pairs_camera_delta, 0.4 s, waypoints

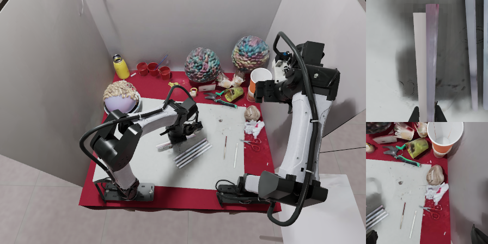R 290 -89 674, 2 -1 100, 100 1 -2, 92. L -30 80 901, 0 48 88, 33 83 -45, 14. Camera 877, -1 -47 -89

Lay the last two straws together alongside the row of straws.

R: rotation rx=+0.1 ry=+0.0 rz=+0.0 | L: position x=+53 y=+14 z=-3 rotation rx=+0.4 ry=-6.8 rz=-13.4 grip=-4
